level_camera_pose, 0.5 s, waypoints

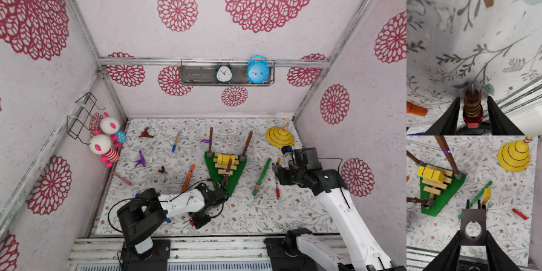R 346 703 347, -8 86 50, 99 0 16, 39. L -15 891 207, -12 99 -8, 52 -1 -85, 47. Camera 909, 1 79 62, 100 -2 0
R587676337492586550599500516039 L496723302488599492552499415047

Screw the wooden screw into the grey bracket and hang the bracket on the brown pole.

R587676337492586550599500516000 L496722302488599492551499414000
